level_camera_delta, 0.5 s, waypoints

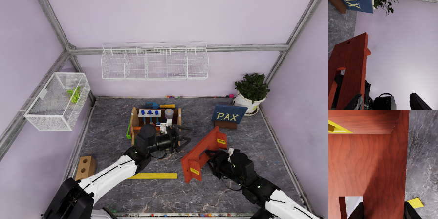R 188 726 318, -52 49 71, 19 87 -46, 45. L 90 602 357, 95 7 31, 2 -99 17, 55. Camera 872, -1 77 64, 100 2 0

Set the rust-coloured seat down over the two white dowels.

R472446514529490520486 L520494504498495493501
